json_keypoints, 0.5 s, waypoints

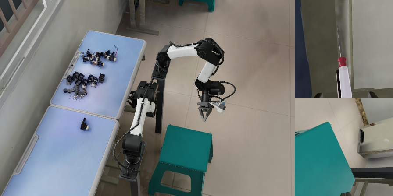R -301 -84 26, -10 89 -44, 38 44 81, 0. L 174 -142 9, 96 -24 -12, -12 3 -99, 46. Camera -240 968 1605, 15 -57 -81, -97 -25 0
{"right": {"points": [-289.6, -191.0, 79.5, -304.9, -88.5, 18.3, -297.4, -79.6, 34.6]}, "left": {"points": [58.9, -112.5, 23.6, 170.4, -140.8, -23.9, 178.3, -142.8, 41.2]}}

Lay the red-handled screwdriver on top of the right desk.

{"right": {"points": [-289.6, -191.0, 79.4, -304.8, -88.4, 18.2, -297.3, -79.6, 34.5]}, "left": {"points": [58.9, -111.5, 21.3, 170.3, -138.6, -26.9, 178.3, -142.2, 38.1]}}
